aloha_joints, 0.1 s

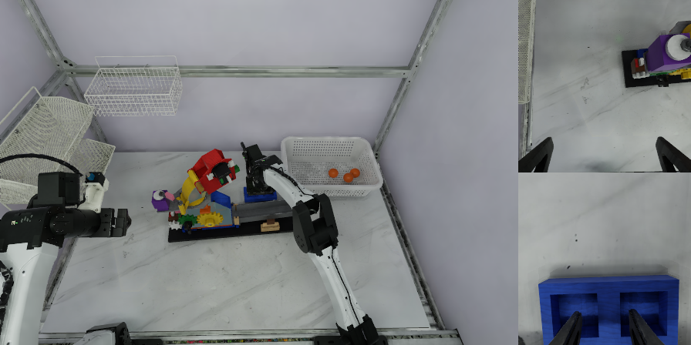R joints 27 147 132 -56 7 21, 523 -64 29, 35 4 -94, 8 -100 -1, 43. L joints 7 63 79 -75 4 5, 249 323 267, 52 -1 -86, 0 -100 1, 93. Camera -120 -41 891, 65 -2 -76, -2 -100 1
[0.117, 1.108, 1.382, -1.300, 0.065, 0.093, 1.00, 0.470, 2.563, 2.309, -0.984, 0.124, 0.368, 0.46]

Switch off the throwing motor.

[0.117, 1.108, 1.382, -1.300, 0.065, 0.093, 1.00, 0.464, 2.564, 2.286, -0.972, 0.125, 0.362, 0.46]
